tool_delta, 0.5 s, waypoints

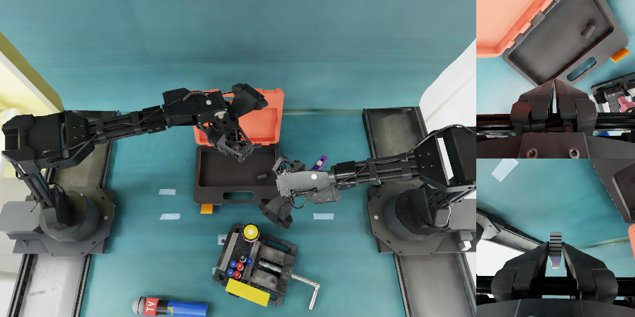R 181 753 297, 42 81 41, -76 8 64, 15. L -41 698 352, 4 100 5, 75 0 -66, 0. Camera 873, -2 91 42, 100 2 0

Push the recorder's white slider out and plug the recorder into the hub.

R537541461492498490485 L557523500508506474500
